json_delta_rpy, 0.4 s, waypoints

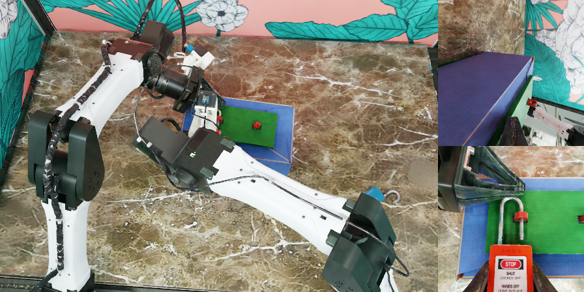R 322 61 177, 64 -7 -77, -13 -99 -1, 39. L 420 45 169, -13 -90 -42, -5 -42 91, 0. Camera -3 3 873, 41 5 -91, 6 -100 -2

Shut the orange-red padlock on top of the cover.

{"right": {"position": {"x": 23.5, "y": -7.0, "z": 5.3}, "rotation": {"roll": 0.1, "pitch": -4.5, "yaw": -3.0}, "grip": 0.27}, "left": {"position": {"x": -30.3, "y": -4.1, "z": -1.7}, "rotation": {"roll": 0.9, "pitch": 7.8, "yaw": -1.3}}}
